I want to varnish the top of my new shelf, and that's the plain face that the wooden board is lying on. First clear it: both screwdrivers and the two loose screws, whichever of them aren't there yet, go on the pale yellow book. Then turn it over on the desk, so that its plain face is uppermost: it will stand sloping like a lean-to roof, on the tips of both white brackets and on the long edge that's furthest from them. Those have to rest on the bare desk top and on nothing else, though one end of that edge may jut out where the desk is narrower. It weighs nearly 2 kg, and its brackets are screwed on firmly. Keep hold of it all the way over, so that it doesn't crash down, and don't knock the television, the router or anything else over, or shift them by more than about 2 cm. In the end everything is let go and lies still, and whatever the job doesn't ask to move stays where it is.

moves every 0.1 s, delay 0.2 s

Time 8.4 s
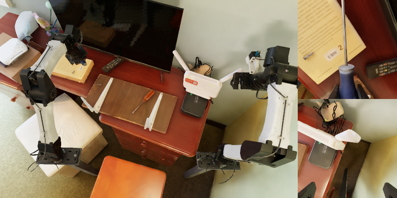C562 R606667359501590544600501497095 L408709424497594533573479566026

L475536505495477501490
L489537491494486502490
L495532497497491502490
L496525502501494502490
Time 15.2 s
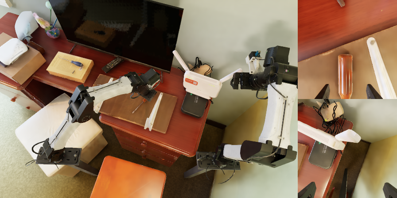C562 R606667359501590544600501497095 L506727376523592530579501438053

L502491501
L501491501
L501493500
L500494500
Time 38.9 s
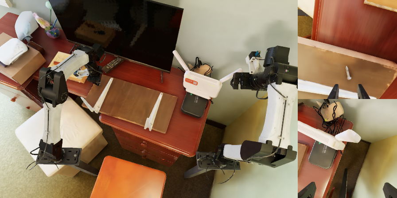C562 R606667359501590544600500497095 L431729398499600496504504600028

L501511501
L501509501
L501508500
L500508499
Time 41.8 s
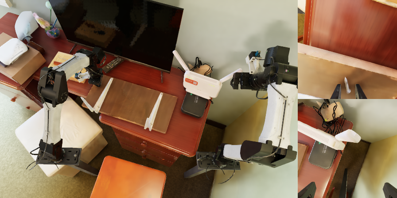C562 R606667359501590544600500497095 L431735398500600498501502600017

L501505499
L501505499
L501505499
L500499499
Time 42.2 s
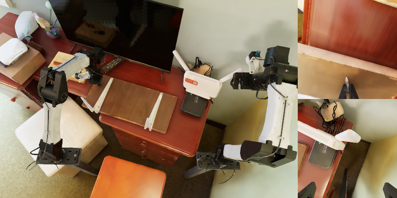C562 R606667359501590544600500497095 L431735398500600498501502600005

L499494500
L497485500
L496476501
L495471501
L495469502
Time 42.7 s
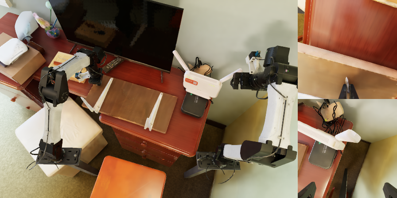C562 R606667359501590544600500497095 L431734398500600496501504600005

L494476500
L494482498
L495486498
L497487500
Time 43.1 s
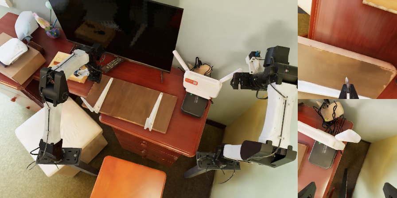C562 R606667359501590544600500497095 L431730399500600496501504600005

L497487501
L497487501
L498488502
L498489502
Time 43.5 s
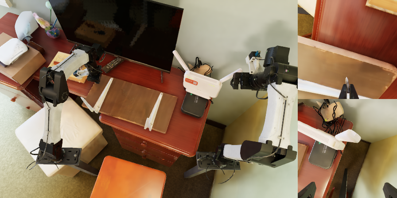C562 R606667359501590544600500497095 L431729398499600495501505600005

L499489503503500499500
L500490502503500499500
L500491502
L500493501
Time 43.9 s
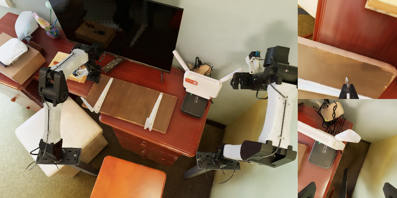C562 R606667359501590544600500497095 L430728398499600495501505600005

L500498501
hold
L500503500
L500503500
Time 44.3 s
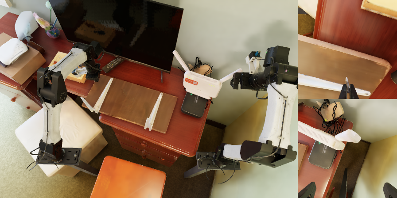C562 R606667359501590544600500497095 L430725399500600497501503600005

L500503500
L500503500
L500503500
L500503500
L500503500
L500503499
L500503499
L500502499
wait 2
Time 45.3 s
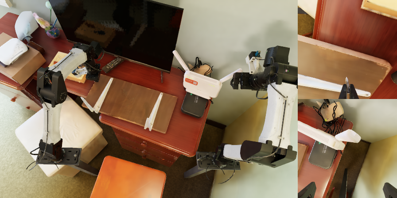C562 R606667359501590544600500497095 L430726399500600497501503600005

L495496502500503501500
L490491505500506502500
L478482511500515504500
L469474516500523506500
L456476519500534510500
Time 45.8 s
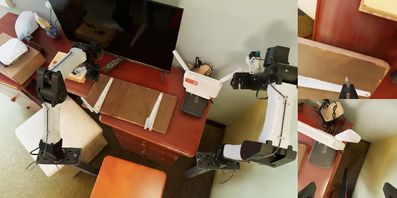C562 R606667359501590544600500497095 L429724400500600498504502600005

L447482518499543513500
L441495519498547514500
L439504522499548514500
L455522518499537511500
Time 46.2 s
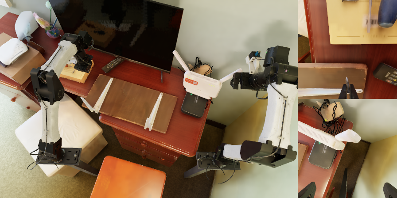C562 R606667359501590544600500497095 L416715408494600506532497595005

L472536515500526507500
L491538510500517504500
L502529511502511502500
L504517513505506501500
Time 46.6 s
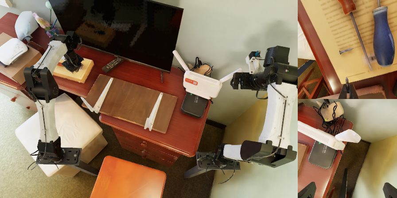C562 R606667359501590544600500497095 L400719411488599506558502581005

L504515511504504501500
L504511508503503501500
L504505507503502501500
L503503506502502501511
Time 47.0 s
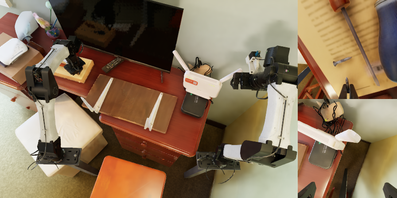C562 R606667359501590544600500497095 L400727411487599506564503577005

L503502505502502501511
L503502504501502501507
L503502503
L503502502
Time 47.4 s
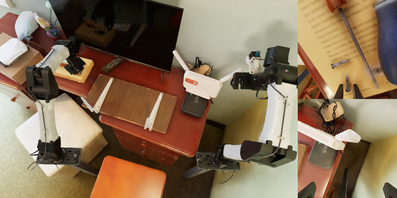C562 R606667359501590544600500497095 L400728412487599508564502576015

L503502502
L502502501
L501502501
hold
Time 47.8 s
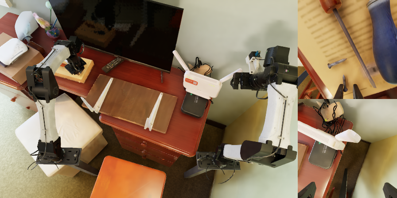C562 R606667359501590544600500497095 L401728413487599509565502576015

hold
hold
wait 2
R492501497500497500500 L500493501500500500505
R484502495499494500500 L500485500500500500505
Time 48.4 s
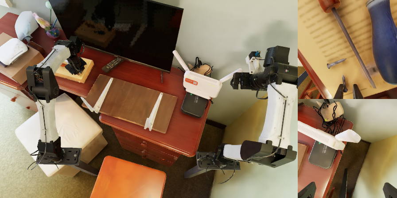C562 R606667359501590544600500497095 L401728413487599508566502575015

R468505489499488499494 L500475500
R454507484498483499494 L500467497
R446510479498479499491 L503459492499506500511
R445510477498478499494 L506454486498511501510
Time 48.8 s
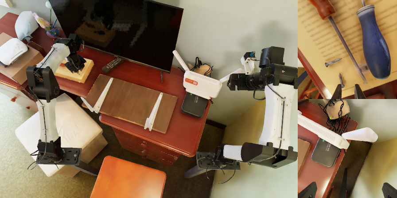C562 R599668357497590543600500505091 L401724415487599511566500575020

R445513476497478499492 L521452470498521502519
R445513476497478499495 L536448459499529503514
R446513476498478499495 L549445448502536503522
R446513476498478500500 L555440446505541502515
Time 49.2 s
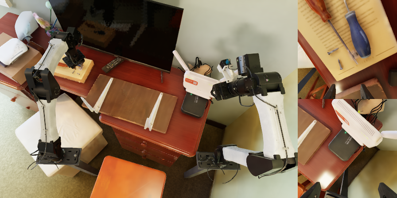C562 R578671350486591539594500534080 L405713413487598512574501567040

R446512477499478500500 L552443446507543501522
R446511478500478501500 L550449447507543500515
R446511478501479501500 L540460439506542500511
R445513479500479501500 L533466431505542499500
